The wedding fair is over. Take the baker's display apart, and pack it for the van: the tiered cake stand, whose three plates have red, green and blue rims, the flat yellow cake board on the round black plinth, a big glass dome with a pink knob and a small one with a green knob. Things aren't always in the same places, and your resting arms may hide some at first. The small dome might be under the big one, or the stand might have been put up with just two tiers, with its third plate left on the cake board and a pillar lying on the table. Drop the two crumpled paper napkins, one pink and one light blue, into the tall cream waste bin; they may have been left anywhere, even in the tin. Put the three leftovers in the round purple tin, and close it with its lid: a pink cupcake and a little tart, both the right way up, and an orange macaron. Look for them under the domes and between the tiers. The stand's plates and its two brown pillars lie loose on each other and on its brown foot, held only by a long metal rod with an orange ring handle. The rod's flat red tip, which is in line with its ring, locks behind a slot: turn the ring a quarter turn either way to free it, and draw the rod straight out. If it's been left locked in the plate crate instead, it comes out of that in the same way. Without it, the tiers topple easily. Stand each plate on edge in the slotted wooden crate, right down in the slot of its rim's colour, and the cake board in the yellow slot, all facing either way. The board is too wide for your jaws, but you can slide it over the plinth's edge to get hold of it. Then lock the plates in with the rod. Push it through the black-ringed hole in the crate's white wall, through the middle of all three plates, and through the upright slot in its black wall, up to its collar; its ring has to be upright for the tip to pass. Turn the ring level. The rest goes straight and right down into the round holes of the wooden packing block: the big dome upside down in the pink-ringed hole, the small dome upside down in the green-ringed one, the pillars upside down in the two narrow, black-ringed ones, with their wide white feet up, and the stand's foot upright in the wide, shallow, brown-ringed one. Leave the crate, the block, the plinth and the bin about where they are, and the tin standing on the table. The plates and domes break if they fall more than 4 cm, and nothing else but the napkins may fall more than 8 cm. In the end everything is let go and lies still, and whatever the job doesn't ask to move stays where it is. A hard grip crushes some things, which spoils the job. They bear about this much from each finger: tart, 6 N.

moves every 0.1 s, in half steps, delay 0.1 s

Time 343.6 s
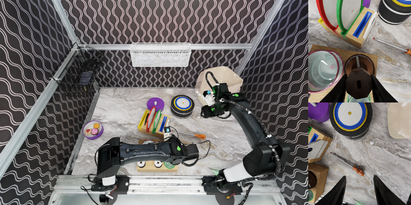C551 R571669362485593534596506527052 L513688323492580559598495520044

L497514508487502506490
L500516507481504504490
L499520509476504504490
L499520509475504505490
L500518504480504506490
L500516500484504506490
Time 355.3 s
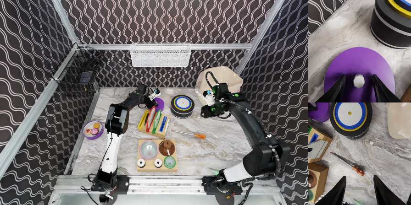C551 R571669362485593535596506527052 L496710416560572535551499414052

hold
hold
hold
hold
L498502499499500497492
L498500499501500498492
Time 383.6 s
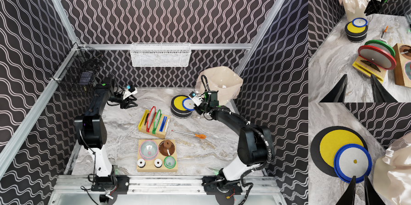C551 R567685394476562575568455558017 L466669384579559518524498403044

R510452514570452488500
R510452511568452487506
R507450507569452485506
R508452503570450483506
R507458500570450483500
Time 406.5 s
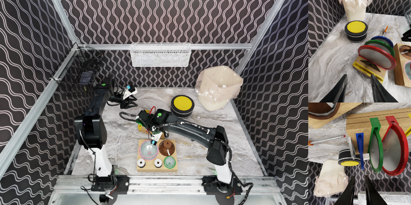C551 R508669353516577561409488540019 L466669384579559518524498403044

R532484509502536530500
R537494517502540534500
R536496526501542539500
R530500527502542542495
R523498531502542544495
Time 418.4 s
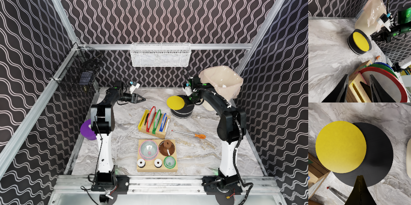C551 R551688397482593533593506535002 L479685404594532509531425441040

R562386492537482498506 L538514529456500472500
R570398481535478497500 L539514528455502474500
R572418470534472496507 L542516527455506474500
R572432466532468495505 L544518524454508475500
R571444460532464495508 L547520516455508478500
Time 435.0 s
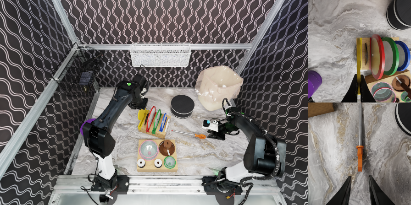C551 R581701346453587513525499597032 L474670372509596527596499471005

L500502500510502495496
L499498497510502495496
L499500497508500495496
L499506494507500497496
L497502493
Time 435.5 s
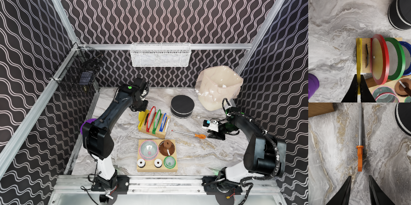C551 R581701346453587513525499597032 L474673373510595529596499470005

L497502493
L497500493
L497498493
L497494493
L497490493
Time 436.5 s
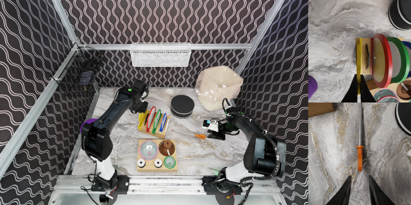C551 R581701346453587513525499597032 L474674372511594532595499470005

hold
hold
hold
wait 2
L500508500
L500512500
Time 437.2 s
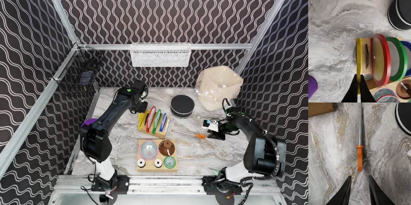C551 R581701346453587513525499597032 L474674372511594532595499470005

L500516500
L502514501
L502514501
L501514503
L502508501
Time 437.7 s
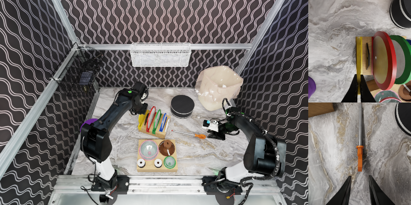C551 R581701346453587513525499597032 L474679372511595530596499470005

hold
L502494504
L502492501
L502494501
L500494500
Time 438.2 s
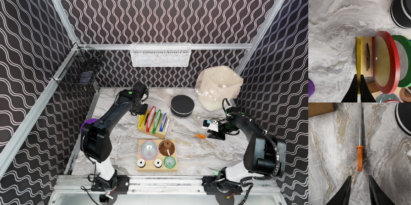C551 R581701346453587513525499597032 L474679372511594531595499470005

hold
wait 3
L500506500
R500498500 L500512500
L500520500
L500524500
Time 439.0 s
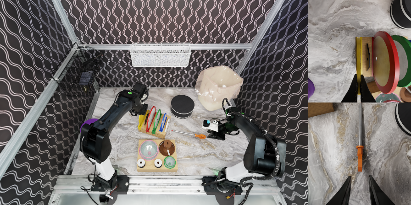C551 R581701346453587513525499597032 L474680372511594532595499470005

L502526501
L502526504
L502526504
L502524504
L502516504
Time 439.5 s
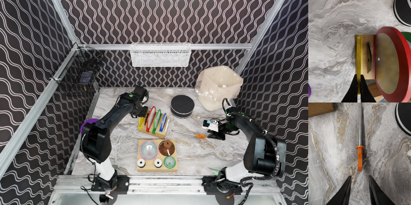C551 R581701346453587513525499597032 L474685372511594531595499470005

L502510501
L500508500
L498506499
L498506499497500501516
L498504496497500501516
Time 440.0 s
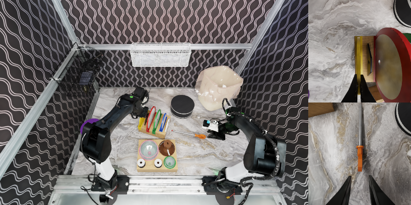C551 R581701346453587513525499597032 L474686372511594532595499470007

L498504496497500501513
L499504497
L499504497
L499504497
L497490493
L495476490
L494454484
L495428482
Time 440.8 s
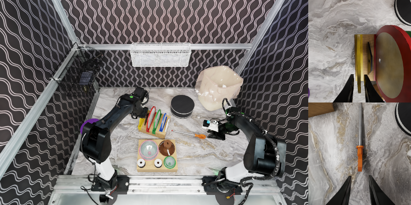C551 R581701346453587513525499597032 L474685371510595530595499470019

L495408475501502498500
L494400465497502498500
L494428465494502498500
L492436457489504498500
L490440449486508496500
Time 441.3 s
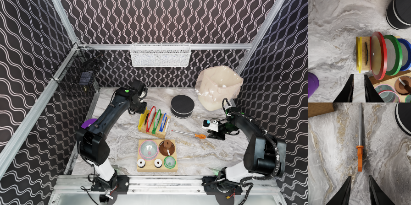C551 R581701346453587513525499597032 L473670368511594532595499470019

L489438450486512489500
L489440455485518483500
L482460458484520478500
L482476465484524473500
L486494470487528468494
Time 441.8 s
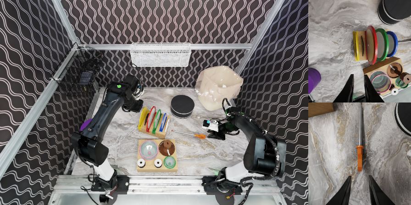C551 R581700346453587513525499597032 L469661362522595524593488464019

L490504475491532463494
L491524480492536457494
L495534490497538453500
L498544503505538448500
L501546513512538444500
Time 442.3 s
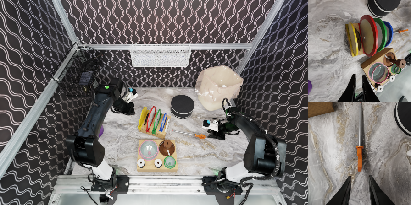C551 R581700346453587514525499597032 L463667359544589512582466454012

L502550523519536441500
L501556532522532440500
L509542530519526453500
L509548534518522454495
L506550535519518455495
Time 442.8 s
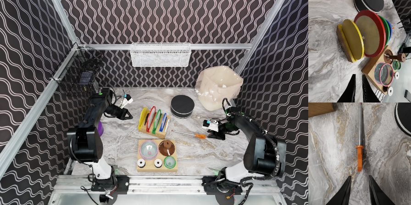C551 R581700346453587514525499597032 L460679362567574510563450441009

L501552532515514458500
L499562535512508460500
L501562539513506461500
L505542529512504467500
L505540532507500471495
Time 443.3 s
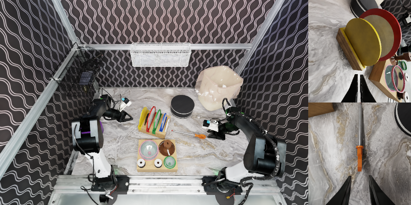C551 R581700346453587514525499597032 L458693368579561510552444436005

L507538533504496476495
L512544536500492478500
L515550536491490480500
L514532526492492483500
L519524526495494482500
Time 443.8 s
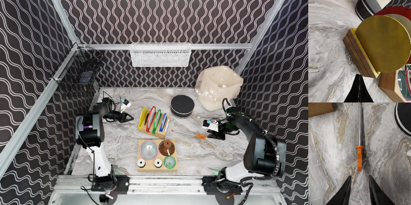C551 R581700346453587514525499597032 L458702374581557515552442437000

L526518522495496482500
L530520520494498484500
L531518515492498483500
L528514511494498484500
L527510510495500485500
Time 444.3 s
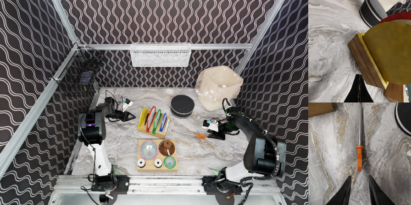C551 R581700346453587514525499597032 L461704379581556518553442438000

L526510507495500485500
L527510506494502484500
L526512505494502484500
L523512501493502486500
L517508499494502487500
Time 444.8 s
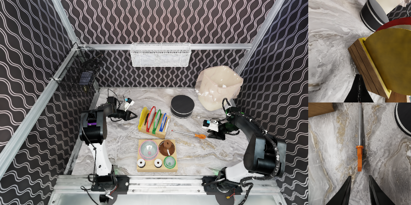C551 R581700346453587514525499597032 L464705381581555519553442438000

L514506497494502487500
L513506494494502487500
L512508493494504487500
L513508491494504487500
L510506492495504490500
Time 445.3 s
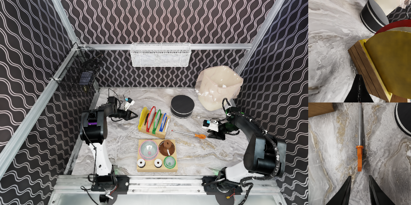C551 R581700346453587514525499597032 L465705381583553518552440439000

L509502494497502493500
L505498496
L502498497
hold
hold
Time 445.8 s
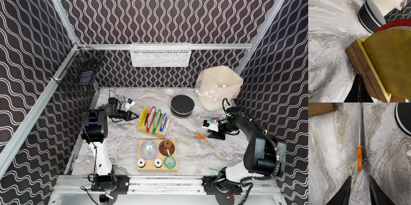C551 R581700346453587514525499597032 L466705381585550517549437439000

hold
R494508501
R492516502
R482534505500502500500
R476548504
R475548498
R478548500
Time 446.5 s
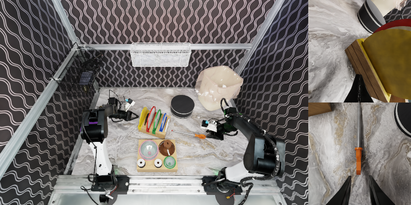C551 R579703347453587515526497597032 L466705381585550517549437439000

R482548502
R482550498494504501500
R483548496493504500500
R486542496494502498500
R488540497
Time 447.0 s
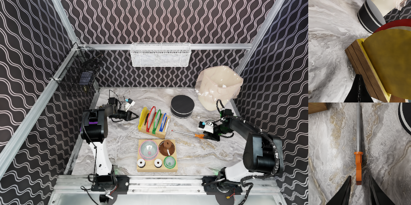C551 R576708348453587516527497596032 L466705381585550517549437439000

R489542495494502498500
R490544493494502498500
R491540492494502498500
R494534491494500498500
R497528491494500498500
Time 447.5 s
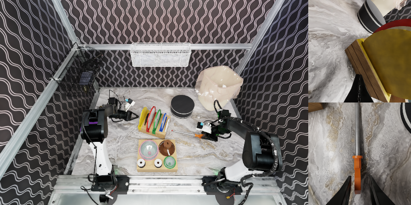C551 R575710349453587517528496596032 L466705380585550517549437439000

R496528488492500497500
R497528486491500499500
R497528486491500499500
R499524487494500498500
R500512493
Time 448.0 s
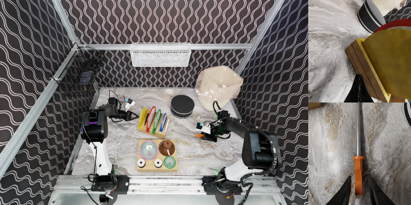C551 R574713348453587514528499596032 L466705380585550517549437439000

R501504498
hold
hold
R500500500500500500480 L511506498
R500500500500500500480 L520510494
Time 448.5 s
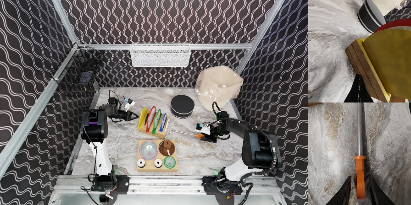C551 R574714348454587515528498596024 L466706380585551516549437440000

R498500499500500500476 L533514493
R500500500500500500486 L540512497
R498486499500500500491 L529500507508500498500
R499472497500500500491 L514488516510498499500
R499452497500500500491 L504482519511498498500
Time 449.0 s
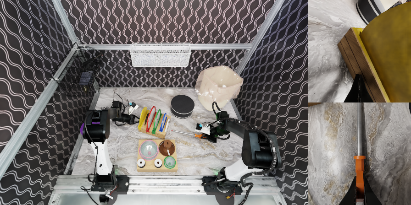C551 R574714348454587515528499596010 L471711377585551514549435442000

R500434500 L505482515510500499500
R504418500504502505491 L504484512510500499500
R505418496506504509491 L504484512508500498500
R505436492503502509491 L503486509507500500500
R500442486503504514491 L503490507
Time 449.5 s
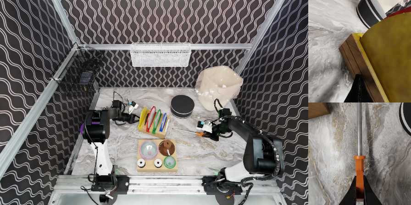C551 R575704346454588515529499596010 L471709378585551516549437440000

R495444490505504518491 L502494504
R493446496508502517491
R484452502509500515491
R478458508509500513491
R479462510510500511491
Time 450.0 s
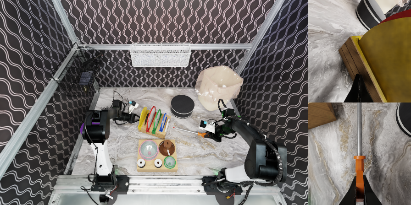C551 R575701344451586515532502595010 L472709378585551516549437440000

R477464514510500511491
R473466516510500511491
R472468518510500511491
R473470520511500509491
R480470520511500509491
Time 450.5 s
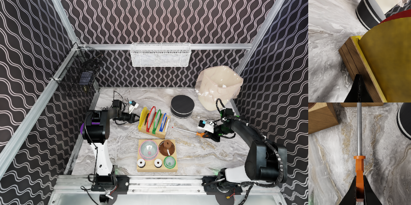C551 R572700344450585515532502595010 L472709378585551516549437440000

R485470519512500508491
R489470517512502508491
R489470517512500508491
R490470515510500507491
R490472515509500508491
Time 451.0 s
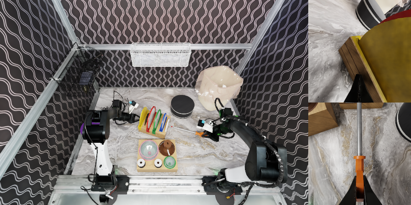C551 R571699344450585516532502595010 L472709378585551516549437440000

R491474513510500507491
R492480512508498505491
R496488507
R498496506
R499500502
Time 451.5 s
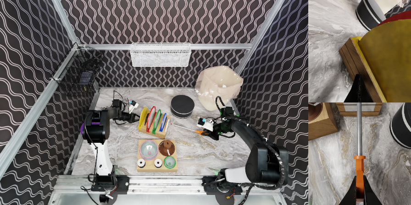C551 R570696346447583519532499595010 L472709379585551517549437439000

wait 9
R497502501
R491502503
R488502504
R487504506
R494504506497506501491
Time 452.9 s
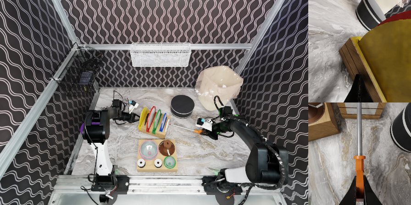C551 R568696346446582519529497596010 L472709379585551517549437439000

R500504504497506501491
R502504504496506500491
R503504502496506500491
R503504502496506500491
R503502502497506501491
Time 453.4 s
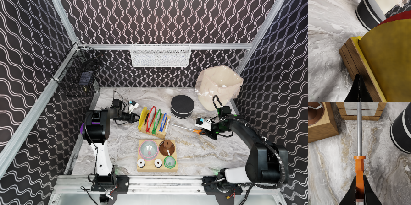C551 R567696347446582519530498595010 L472709379585551516549437440000

R503502502
hold
hold
hold
hold
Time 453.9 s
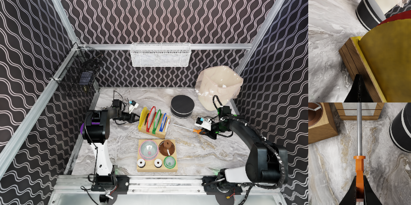C551 R567696347446582519532499595010 L472709379585551516549437440000

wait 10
R496502500
R492502502499502497491
R488502504
R483502504
R483502504
R485502505
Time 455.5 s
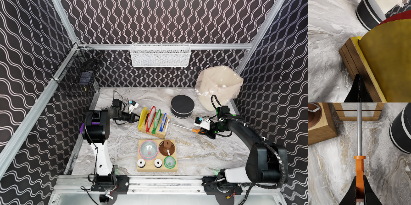C551 R565696348447582519532499595010 L472709379585551516549437440000

R485502505
R484502506
R484502506
R486502507
R490500508
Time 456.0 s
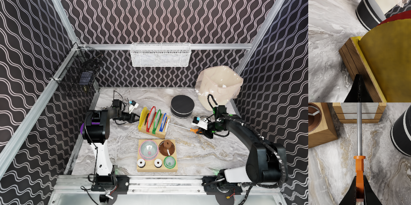C551 R563696348447583519533499595010 L472709379585551516549437440000

R494498506
R497498505
R497498505
R497498505
R497498505
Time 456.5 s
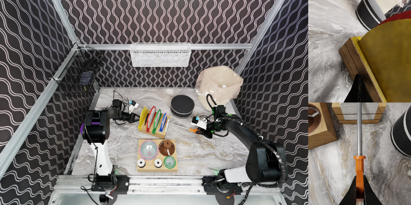C551 R562696348447583519533499594010 L472709379585551516549437440000

R498498503
hold
hold
hold
hold
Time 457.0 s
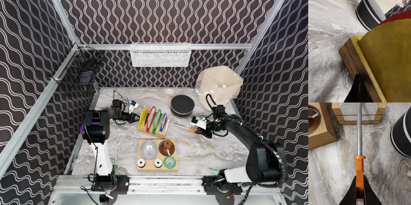C551 R562696349447582519533499594010 L472709379585551516549437440000

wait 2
R495500504
R486500507502500501491
R477500509
R475500510
R475500510
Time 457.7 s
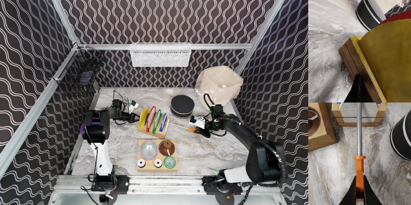C551 R559696350447583520533498595010 L472709379585551516549437440000

R475500510
R475500510
R472500510
R472500510
R472500510
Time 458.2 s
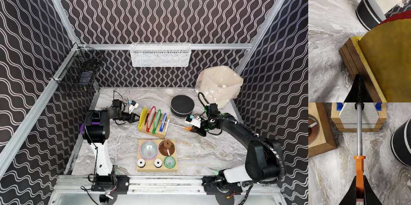C551 R553696352447583520532498595010 L472709379585551516549437440000

R475500510
R475500510
R474500512
R472500510
R472500510
